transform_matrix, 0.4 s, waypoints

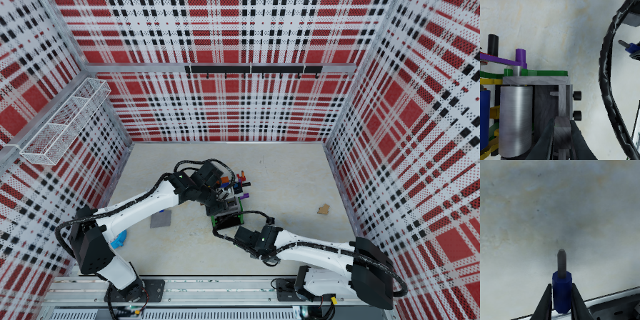R 118 -172 58, 26 -12 -96, -22 -97 6, 17. L 247 -20 169, 13 -49 -86, -97 -24 -1, 14. Camera -124 -71 879, 65 0 -76, 0 -100 0
right matrix: 0.941 -0.222 0.257 0.118 -0.197 -0.973 -0.121 -0.172 0.277 0.063 -0.959 0.058; gripper: 0.017
left matrix: 0.204 -0.970 0.132 0.247 -0.835 -0.243 -0.493 -0.020 0.510 -0.010 -0.860 0.169; gripper: 0.014

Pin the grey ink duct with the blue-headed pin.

right matrix: 0.903 0.121 0.412 0.150 0.186 -0.975 -0.120 -0.168 0.387 0.185 -0.903 0.072; gripper: 0.000
left matrix: 0.206 -0.969 0.134 0.247 -0.835 -0.245 -0.493 -0.020 0.510 -0.011 -0.860 0.169; gripper: 0.000
